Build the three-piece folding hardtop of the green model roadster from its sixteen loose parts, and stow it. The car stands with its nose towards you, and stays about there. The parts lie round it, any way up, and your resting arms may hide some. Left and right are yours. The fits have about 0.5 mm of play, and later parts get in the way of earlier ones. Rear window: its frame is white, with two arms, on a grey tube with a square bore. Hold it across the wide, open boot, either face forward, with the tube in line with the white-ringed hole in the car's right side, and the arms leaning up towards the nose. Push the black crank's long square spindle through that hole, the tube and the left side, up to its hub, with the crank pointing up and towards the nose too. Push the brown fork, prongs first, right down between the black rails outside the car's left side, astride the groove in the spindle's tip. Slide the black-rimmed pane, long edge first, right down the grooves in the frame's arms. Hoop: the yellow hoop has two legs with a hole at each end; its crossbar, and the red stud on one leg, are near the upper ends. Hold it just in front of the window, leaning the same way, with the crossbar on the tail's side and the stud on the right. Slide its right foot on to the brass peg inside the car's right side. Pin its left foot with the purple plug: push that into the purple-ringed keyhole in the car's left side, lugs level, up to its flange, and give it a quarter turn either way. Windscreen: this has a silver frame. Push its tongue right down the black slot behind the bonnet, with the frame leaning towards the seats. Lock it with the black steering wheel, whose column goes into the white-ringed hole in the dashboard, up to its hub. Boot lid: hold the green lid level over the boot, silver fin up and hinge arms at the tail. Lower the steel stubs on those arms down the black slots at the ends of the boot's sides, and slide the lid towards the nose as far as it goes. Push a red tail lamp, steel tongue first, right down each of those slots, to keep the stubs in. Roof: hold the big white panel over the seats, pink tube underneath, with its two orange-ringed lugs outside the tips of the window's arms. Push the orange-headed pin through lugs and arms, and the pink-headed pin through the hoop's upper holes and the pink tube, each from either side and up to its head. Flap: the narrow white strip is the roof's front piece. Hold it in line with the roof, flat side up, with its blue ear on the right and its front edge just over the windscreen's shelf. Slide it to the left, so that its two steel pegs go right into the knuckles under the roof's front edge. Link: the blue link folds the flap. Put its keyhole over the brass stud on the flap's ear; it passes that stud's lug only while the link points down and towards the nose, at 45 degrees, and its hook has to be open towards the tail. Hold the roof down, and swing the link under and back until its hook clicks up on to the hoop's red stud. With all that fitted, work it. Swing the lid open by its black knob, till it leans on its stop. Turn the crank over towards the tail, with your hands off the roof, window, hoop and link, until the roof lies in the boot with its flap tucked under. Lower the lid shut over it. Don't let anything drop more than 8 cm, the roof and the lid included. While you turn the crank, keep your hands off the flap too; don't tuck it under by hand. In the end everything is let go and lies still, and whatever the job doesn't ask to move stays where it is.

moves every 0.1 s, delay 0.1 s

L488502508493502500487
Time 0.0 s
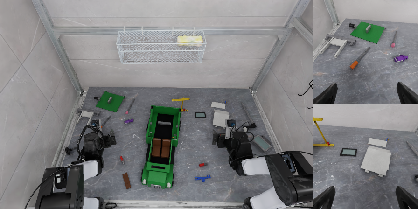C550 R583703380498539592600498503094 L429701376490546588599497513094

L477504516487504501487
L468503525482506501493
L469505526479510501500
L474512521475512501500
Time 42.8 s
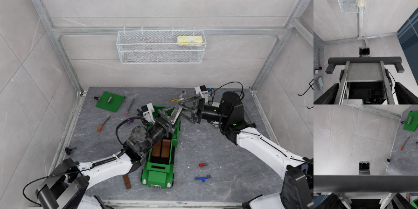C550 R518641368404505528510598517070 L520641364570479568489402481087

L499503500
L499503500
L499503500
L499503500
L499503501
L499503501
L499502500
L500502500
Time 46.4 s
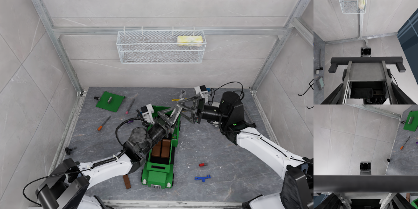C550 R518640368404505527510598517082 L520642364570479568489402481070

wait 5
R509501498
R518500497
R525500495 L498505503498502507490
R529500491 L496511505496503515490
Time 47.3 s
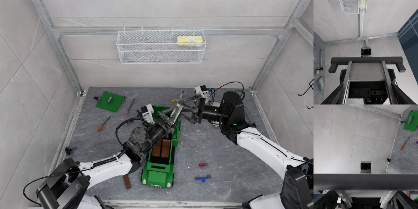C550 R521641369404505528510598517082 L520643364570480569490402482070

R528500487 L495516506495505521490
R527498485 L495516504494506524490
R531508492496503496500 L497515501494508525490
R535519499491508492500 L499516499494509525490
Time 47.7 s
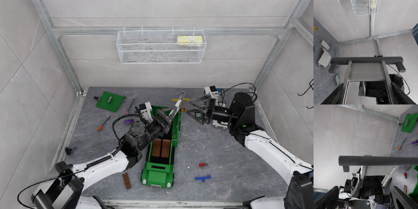C550 R530639367405505530510598516083 L517649368573499568511401488070

R527522501490507491500 L499513497495508519490
R528527503488509490500 L498514496495508519490
R531528506487511488500 L497514496494508521490
R528519506490510490500 L497507497496507516490
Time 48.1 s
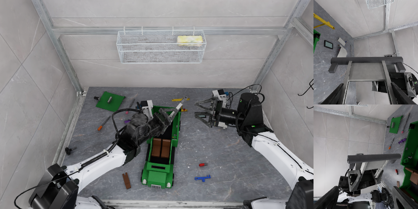C550 R538647369409517537519598503083 L516655368575520563531405493070

R531517506491511489500 L496507498496507517490
R532520505490511488500 L496514498495507519490
R528517504491510490500 L496513499495506517490
R531520505490511489500 L496516500494506518490
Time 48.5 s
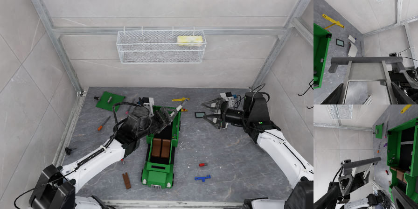C550 R548652372416530545529595490083 L515657369573533559546411493070

R533525506488512488500 L495520499493506520490
R529521506490510489500 L496516499494505517490
R531525508488511488500 L494516499494506518490
R534529508486512488500 L492518500493506520490
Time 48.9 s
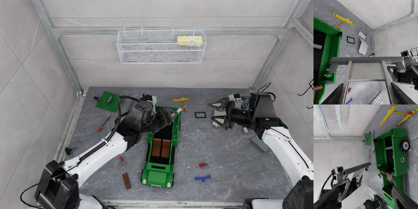C550 R555656374423540550535592480083 L514661370570546555558419495070

R530525506488510490500 L493515500494504517490
R533526506487511489500 L492517499494505518490
R534527505487512488500 L491519497493505521490
R529522505489510490500 L493515498494504518490
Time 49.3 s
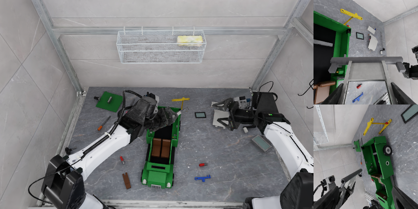C550 R565663378435555553541584464083 L513666371563562547572431495070

R532524505488511489500 L491516499494504519490
R535526506486512488500 L489519498494504521490
R531522505488510489500 L490515499495503518490
R534524504487511489500 L490516498494503520490
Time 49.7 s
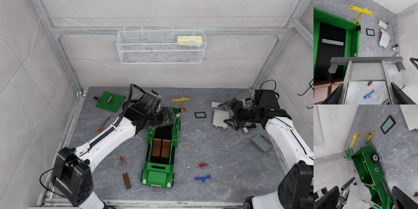C550 R574670382447566553544575451083 L512670373552574543583444495070

R536527503486512488500 L489518496493504522490
R531522502488511490500 L491514496494504518490
R534524503487512489500 L490517495494504520490
R536525503486513488500 L487519494493504522490
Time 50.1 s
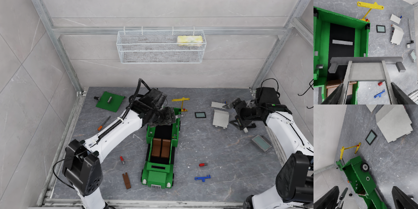C550 R582676384460576551545565439083 L510674374541583538591459494070

R532521503488512490500 L490514495494504519490
R535524502486513490500 L489516495493504520490
R538526501484515489500 L486518493492504523490
R533521501487513491500 L488514494494503520490
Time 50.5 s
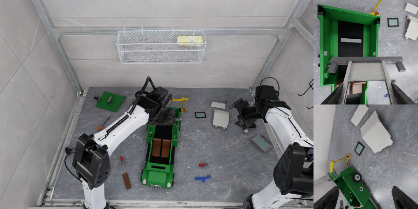C550 R591682388473584547544554428083 L509678376527590533596474491070

R535524500486514490500 L487514492494503519490
R537526498484515489500 L485513491493503519490
R532521499486513491500 L487508493495502515490
R536524499485514490500 L489508493495502514490
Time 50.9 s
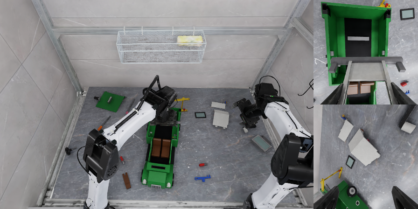C550 R600688391487591540540542419083 L508681377515594530599488488070

R539525497484515489500 L488508490495501513490
R533521496486513491500 L491505492496501511490
R536524495485514490500 L492504492496500508490
R538525494483516489500 L492502492497500506490
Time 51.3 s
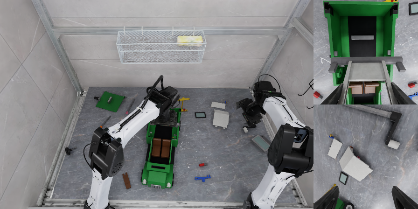C550 R608694394499595532534530411083 L506683377509596528599495487070

R533520495485514490500 L493501492497500505490
R534523493484514490500 L494500493497500505490
R532522490484514490500 L494501493497500504490
R533520491485513490500 L494500493498499504490
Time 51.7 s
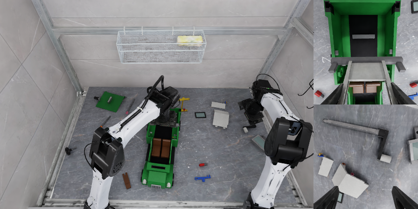C550 R617699397511597522526519405083 L506683377508596527599495487070

R526517488487511493500 L494501493498499504490
R522515485487510494500 L494501493498499504490
R520512485488509494500 L494501493497499504490
R520512488489508494500 L494501493497499504490
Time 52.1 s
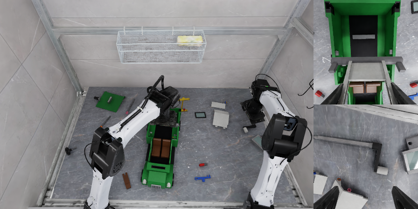C550 R622702399519597516519512403083 L506683377508596527599496487070

R518513486489508495500 L494501493497499504490
R516512485489507496500 L494501493497499504490
R515511485489506496500 L495501493498499504490
R515510486490506496500 L495501494498499503490
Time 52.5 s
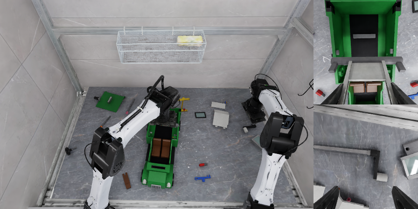C550 R626705400522597511515508401083 L505683376506596526599497487070

R515511486490506496500 L497501495
R514511485490506496500 L498501496
R512510484490505497500 L498501497
R509508483491504498500 L498501497
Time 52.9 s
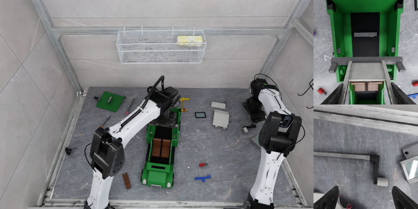C550 R628706401525596508513505401083 L505683376506596526599498487070

R508506483492504499500 L498501497
R507506484492503499500 L498501497
R507506485493503499500 L498501497
R507506485493503499500 L498501497
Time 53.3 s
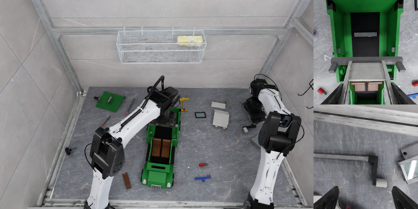C550 R628706400525596507512504401083 L505683376506596526599498487070

R507506485493503499500 L498501497
R507506485493503499500 L499500498
R507506485493503499500 L499500498
R507506485493503499500
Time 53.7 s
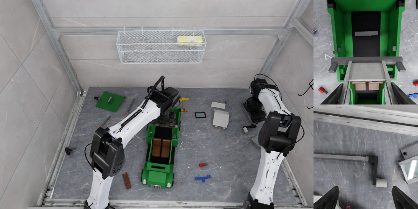C550 R628706400525596507512504401083 L505683375505597525599499487070

R507506485493503499500
R506506487493502499500
R503505491495501499500
R500503495
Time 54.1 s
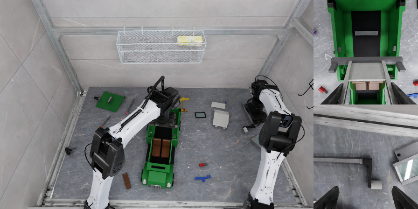C550 R630708397526597502510499400083 L504683375505597525599499487070

R500500497
R499500498
R499500498
R499500498
R499500498
R499500498
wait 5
R499509499499500499460
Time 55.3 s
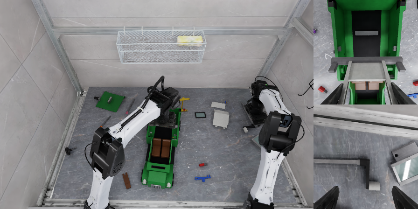C550 R630708397527596501510498400083 L504683375504597525599499487070

R500517498499501498460
R502525498499501497470
R504527499499501496490
R504521503501501496495
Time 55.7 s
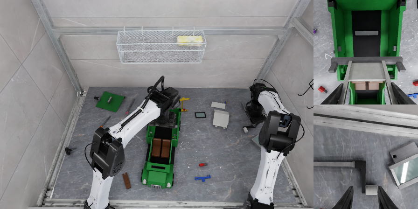C550 R631713394528596498508495400034 L504683375504597525599499487070

R505518504502501497500
R505516504
R504515504
R503513504
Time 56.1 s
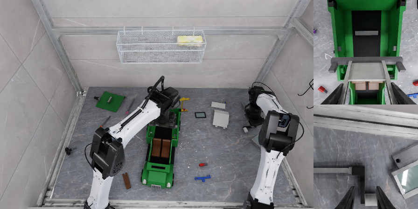C550 R632717395530595498508496400034 L504683375504597525599499487070

R501513503
R501514502
R501515502
R501516502
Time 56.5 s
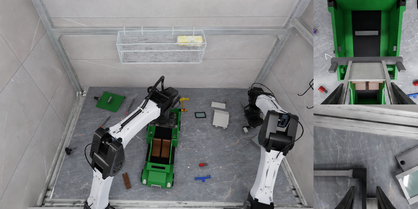C550 R632719395531595499508496400034 L504683375504597525599499487070

R501513502
R501510501
R501507501
R501506501
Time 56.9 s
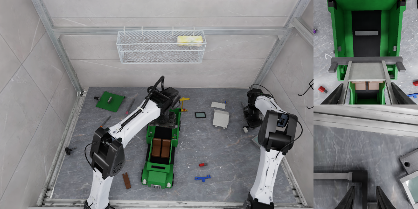C550 R632721396531595499508496400034 L504683375504597525599499487070

R501506500
R501506500
R501506500
R501506500
R501506500
R500505500
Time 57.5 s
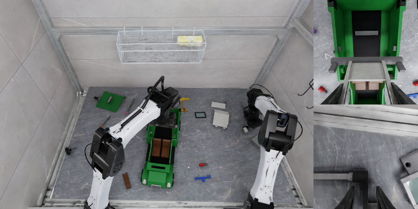C550 R632721396531595499508497400034 L504683375504597525599499487070

R500504500
R500502500
hold
hold
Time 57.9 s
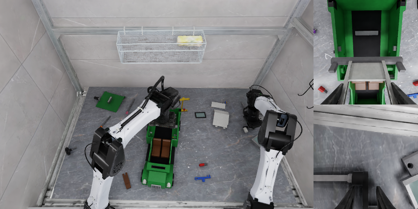C550 R632722396531595499508497400034 L504683375504597525599499487070

R500501500499500500466
R500501499499500500466
R500500499499500500487
R500500500499500500493
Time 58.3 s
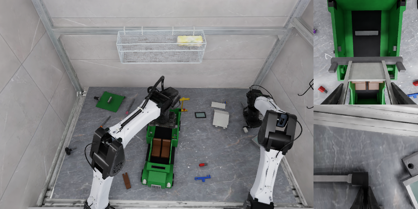C550 R632722396531595499508497400008 L504683375504597525599499487070

R500500500499500500493
R500500500500500500493
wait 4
R500489499
R500477499
R500466499
R500456500
R489451497499494502493
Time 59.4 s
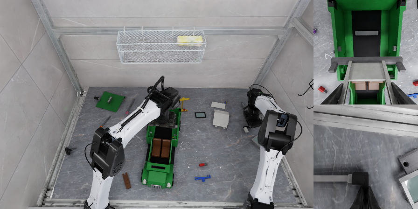C550 R632719395531595497508495400008 L504683375504597525599499487070

R478448491497487505493
R468451485495481507493
R463450485496477509493
R458453488497475510493
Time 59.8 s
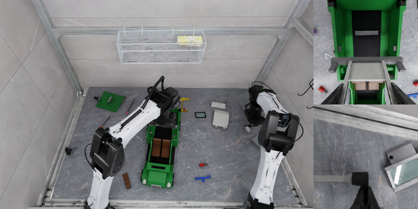C550 R628711391527596494519488403008 L504683375504597525599499487070

R456460485497474511493
R457468482495474511493
R457473480494474512493
R458475481494475512493
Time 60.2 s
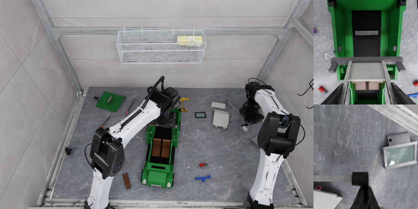C550 R617704387520598493543485411008 L504683375504597525599499487070

R458476481495475512493
R458477480495475512493
R457478480495475512493
R457480480496475512493
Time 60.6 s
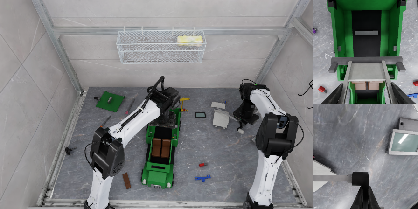C550 R607703383514598488563482425008 L504683375504597525599499487070

R457483479495475513493
R458486479495475513493
R459488480495475513493
R458490479495475513493
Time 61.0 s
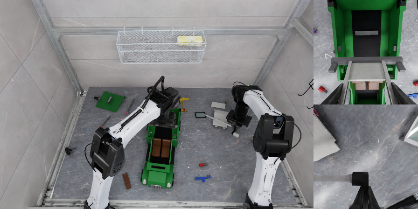C550 R597704377508598483580484443008 L504683375504597525599499487070

R458491479495475513493
R459493479495476513493
R463493481496479513493
R469492484497483511493
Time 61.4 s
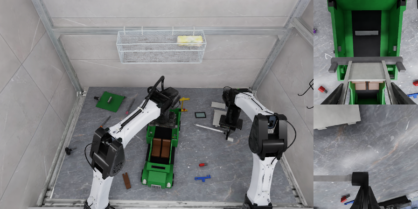C550 R587707372504597476593487464008 L504683375504597525599499487070

R474492487498486510493
R477492490499488509493
R479493491499490509493
R480493493500491508493
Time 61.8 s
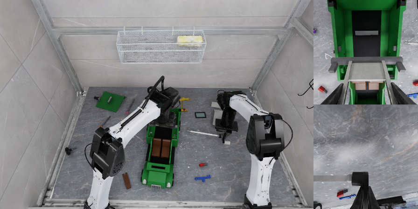C550 R582709369503596473597490476008 L504683375504597525599499487070

R484492495501494507493
R485493495501495506493
R486494496501496506493
R485495496500495506493
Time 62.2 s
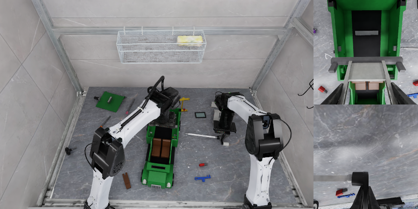C550 R581710368502596472598492480008 L504683375504597525599499487070

R484496496500495507493
R485496496500496506493
R487496495500497506493
R489494496500498505493
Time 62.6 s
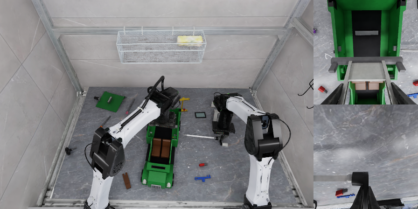C550 R579711368502596472598493483008 L504683375504597525599499487070

R490493497500498505493
R490492497500498505493
R490492497500499505493
R490492497500499505493
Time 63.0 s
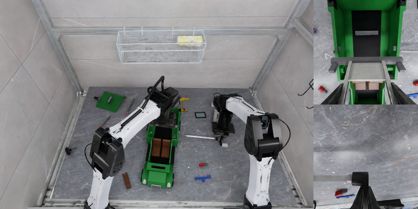C550 R579712368502596472598493484008 L504683375504597525599499487070

R490492497500499505493
R490492497500499505493
R490492497500499505493
R490492497500499505493
R491492498500499504493
R493492498500499503493
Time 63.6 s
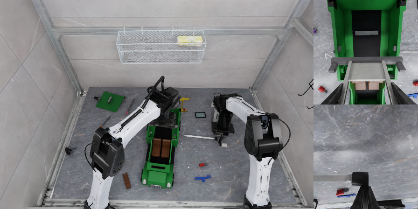C550 R578712367499596472599496484008 L504683375504597525599499487070

R496492498
R498492498
R499493498
R499493498
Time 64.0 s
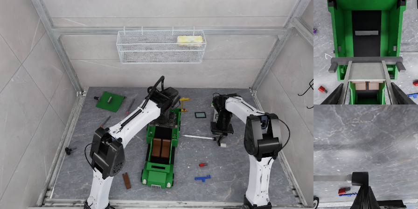C550 R577711367498596471599498485008 L504683375504597525599499487070

R499493499
R500493499
R500493499
R500493499
R500492499
R500493499
R500493499
R500493500
R499493500
R500493500 L501502500
R500493500 L501505500
R500493500 L501507500
R499493500 L502508501
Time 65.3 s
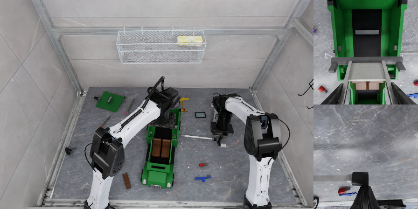C550 R577711367498596471599497485008 L504685374503597524599500487070

R499493500 L504506503
R500493500 L504505504
R500493501 L504502504
R499494501 L503501503
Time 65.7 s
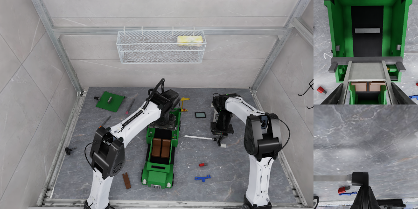C550 R577711367498596471599497485008 L504687374503597524599500487070

R499494501 L503499503
R499494501 L503499503
R499494501 L503499502
R500494501 L503499502
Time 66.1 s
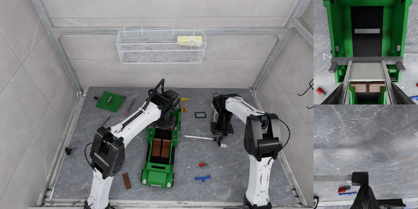C550 R577711367498596471599497485008 L504687374504597524599499487070

R500494501 L502499502
R500495501 L502499502
R500496501 L502499502
R500497501 L502499502
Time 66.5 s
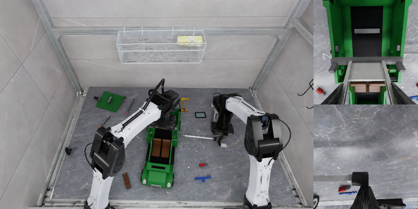C550 R577710367498596471599498485008 L504687375504597524599499487070

R499497501 L502499502
R500497502 L502499502
R500497502 L501499501
R500497502
R500497502
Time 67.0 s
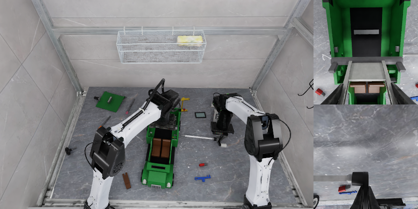C550 R577710367498596471599498485008 L505687375504597525599499487070

R500498502
R500498502
hold
hold
